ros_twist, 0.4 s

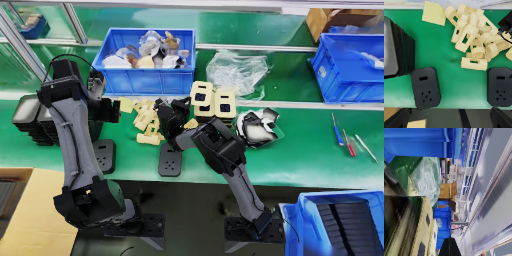R 470 41 143, 91 -41 -3, 4 1 100, 1. L 279 302 278, 45 0 -89, 1 -100 0, 92. Camera -137 -2 846, 55 3 -83, 4 -100 -1

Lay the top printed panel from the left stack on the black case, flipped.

right_twist: {linear: {x: -0.097, y: 0.026, z: 0.109}, angular: {x: 0.79, y: -0.14, z: 0.06}}
right_gripper: {position: 0.000}
left_twist: {linear: {x: 0.000, y: 0.000, z: 0.000}, angular: {x: 0.00, y: 0.00, z: 0.00}}
left_gripper: {position: 0.092}
